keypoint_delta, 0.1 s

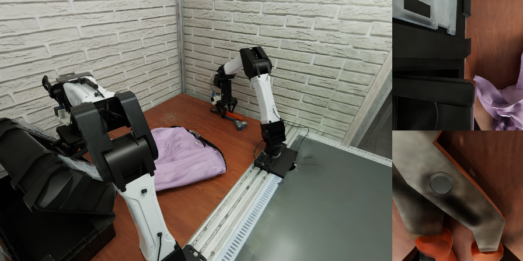R 176 592 1003, 10 99 -11, 74 0 67, 67. L -368 405 478, -44 89 10, 56 19 81, 21. Camera 606, 0 58 82, 100 0 0

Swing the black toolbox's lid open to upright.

R500500500530500527470500473 L506488509445476443472474479
